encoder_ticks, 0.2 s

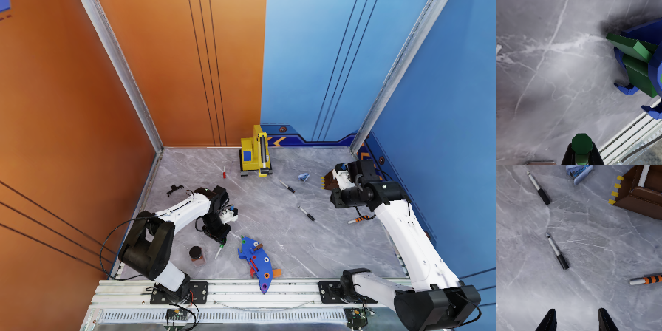R joints 6 67 70 -65 -1 -2, 268 -274 219, 47 6 -88, 13 -99 0, 34. L joints -26 91 55 -63 21 12, 169 158 57, -29 -24 -93, -53 -76 36, 12. Camera -128 55 874, 65 0 -76, 0 -100 0
2120,2813,2848,1309,2037,2026,34,1750,3078,2672,1326,2283,2184,12

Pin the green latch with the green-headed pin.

2120,2813,2848,1309,2037,2026,34,1809,2994,2606,1406,2447,2435,0
